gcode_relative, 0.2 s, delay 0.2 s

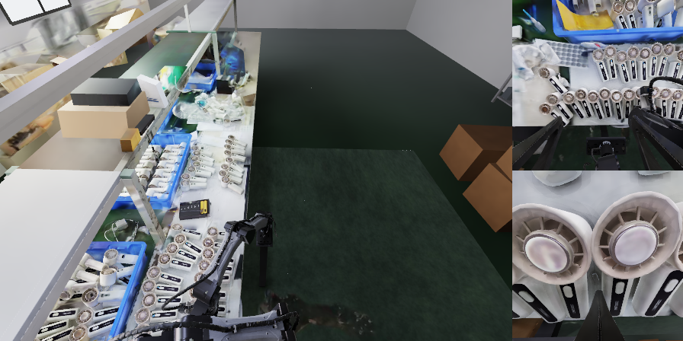R 214 145 44, 10 -3 -99, 2 -100 3, 0. L 273 335 312, 45 -1 -89, 0 -100 1, 93. Camera 18 457 1137, 3 -73 -68, -100 -4 0

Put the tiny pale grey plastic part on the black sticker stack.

T1 G91 G1 X0.0 Y-0.1 Z-8.3 A0.1 B0.0 C0.2 S0.0
